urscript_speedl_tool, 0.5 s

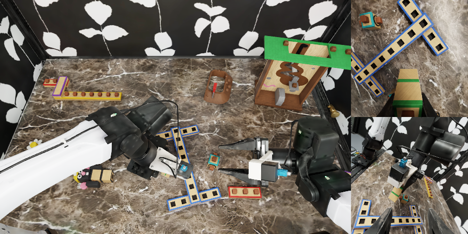R 108 491 192, -99 12 9, 1 -51 86, 49. L -47 586 212, 29 96 4, -41 16 -90, 31. Camera 712, -1 85 53, 100 1 0

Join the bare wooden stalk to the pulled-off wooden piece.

speedl(in_tool([-0.001, 0.000, 0.000, 0.00, 0.00, 0.01]), a=5) # right
rq_move(118) # right
speedl(in_tool([-0.030, 0.009, 0.042, -0.21, -0.35, 0.03]), a=5) # left
rq_move(255) # left
